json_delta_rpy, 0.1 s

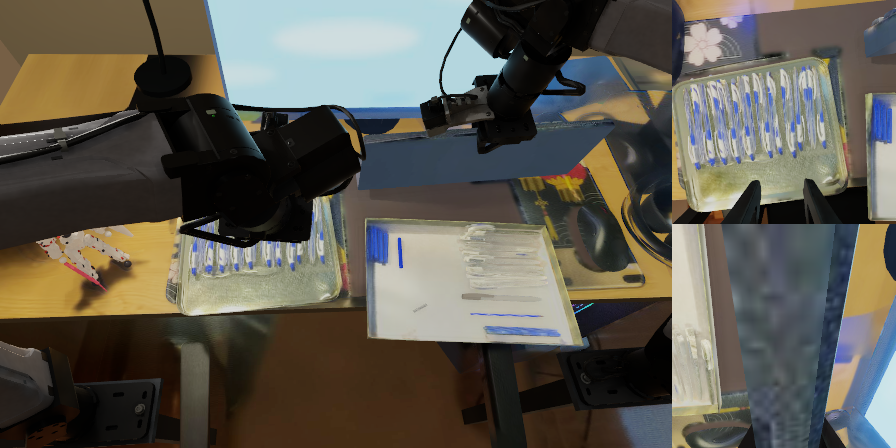R 341 -198 144, 18 -3 -98, 98 3 18, 30. L 207 121 147, 43 -4 -90, -11 -99 -1, 33. Camera -70 77 595, 51 -7 -86, -7 -100 4

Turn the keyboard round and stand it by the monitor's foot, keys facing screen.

{"right": {"position": {"x": 2.8, "y": 0.6, "z": -6.4}, "rotation": {"roll": -0.1, "pitch": 0.4, "yaw": -0.2}, "grip": 0.27}, "left": {"grip": 0.35}}
